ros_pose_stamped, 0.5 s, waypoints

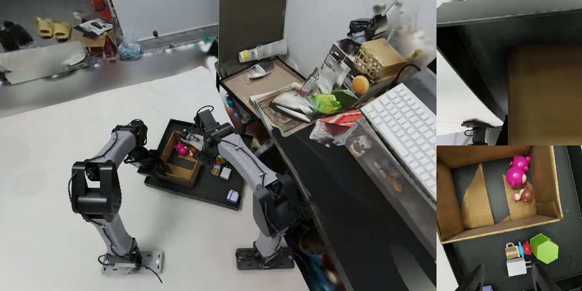R 343 -25 151, 25 23 -94, 85 -52 10, 53. L 309 139 75, -15 -46 -87, 93 -37 3, 3. Camera -85 -50 945, 51 -3 -86, -3 -100 2
right_pose: {position: {x: 0.3428, y: -0.0246, z: 0.1506}, orientation: {x: -0.855, y: -0.488, z: -0.170, w: 0.039}}
right_gripper: {position: 0.0527}
left_pose: {position: {x: 0.3094, y: 0.1385, z: 0.0752}, orientation: {x: 0.803, y: 0.541, z: -0.199, w: 0.154}}
left_gripper: {position: 0.0034}

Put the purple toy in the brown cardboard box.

right_pose: {position: {x: 0.2344, y: -0.1263, z: 0.1033}, orientation: {x: -0.818, y: -0.549, z: -0.141, w: 0.095}}
right_gripper: {position: 0.0517}
left_pose: {position: {x: 0.3092, y: 0.1384, z: 0.0751}, orientation: {x: 0.802, y: 0.541, z: -0.199, w: 0.153}}
left_gripper: {position: 0.0000}
